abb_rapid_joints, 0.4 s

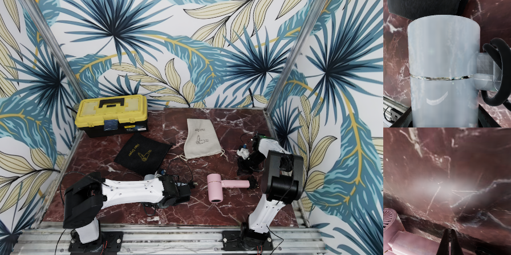R joints -13 105 65 -60 -18 -16, 282 -313 27, -9 34 -94, 1 -94 -34, 0. L joints -70 104 69 -76 -29 -67, 158 107 68, 33 46 -82, -6 -86 -50, 65. Camera -111 -58 886, 62 -2 -78, -1 -100 2
T_ROB_R: MoveAbsJ [-12.7,104.5,65.3,-59.8,-18.2,-16.3], vmax, fine, tool0;
T_ROB_R: g_MoveTo 0.0;
T_ROB_L: MoveAbsJ [-69.7,104.1,68.6,-75.7,-28.7,-67.4], vmax, fine, tool0;
T_ROB_L: g_MoveTo 64.6;

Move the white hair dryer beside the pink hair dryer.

T_ROB_R: MoveAbsJ [-12.6,104.3,65.3,-59.8,-17.2,-16.0], vmax, fine, tool0;
T_ROB_L: MoveAbsJ [-69.7,105.4,65.5,-71.5,-31.6,-69.9], vmax, fine, tool0;
T_ROB_L: g_MoveTo 24.1;
